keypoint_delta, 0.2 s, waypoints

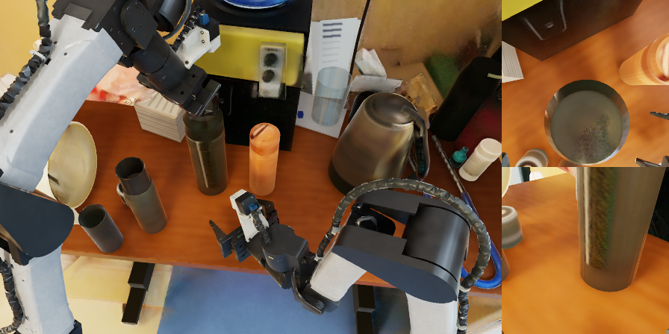R -33 649 363, -60 21 78, 79 -1 61, 92. L -100 430 471, 26 89 36, 81 1 -59, 93. Camera 715, 1 80 60, 100 -1 0

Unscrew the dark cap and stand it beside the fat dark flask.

R500500500496500497503500502 L495514514502500460532500505
